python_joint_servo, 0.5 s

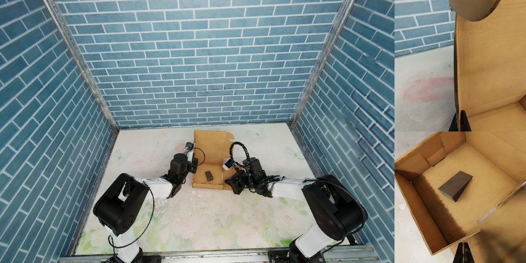R joints 25 93 38 7 -22 -10, 319 -88 47, 41 61 -68, 73 -67 -16, 0. L joints -32 103 46 37 -10 -1, 431 73 120, 87 -34 -34, -36 -93 1, 2. Camera -115 43 857, 69 0 -72, -3 -100 -3
right.servo_j([0.442, 1.622, 0.669, 0.128, -0.382, -0.183])
right.gripper.move(0.000)
left.servo_j([-0.556, 1.800, 0.805, 0.647, -0.172, -0.024])
left.gripper.move(0.002)

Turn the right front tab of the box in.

right.servo_j([0.451, 1.647, 0.693, 0.138, -0.383, -0.179])
left.gripper.move(0.000)
